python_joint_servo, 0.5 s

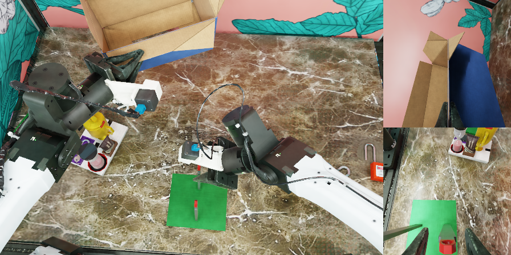R joints 43 87 60 -27 -30 -35, 220 16 156, 2 70 -71, 100 -4 -1, 44. L joints -16 68 56 7 20 77, 374 141 362, 81 -58 -9, -22 -16 -96, 3. Camera -3 3 873, 41 5 -91, 6 -100 -2
right.servo_j([0.757, 1.526, 1.045, -0.479, -0.517, -0.612])
right.gripper.move(0.044)
left.servo_j([-0.274, 1.185, 0.971, 0.121, 0.351, 1.345])
left.gripper.move(0.003)

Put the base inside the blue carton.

right.servo_j([0.757, 1.526, 1.045, -0.478, -0.520, -0.618])
left.servo_j([-0.179, 1.097, 0.801, 0.319, 0.442, 1.550])
left.gripper.move(0.000)
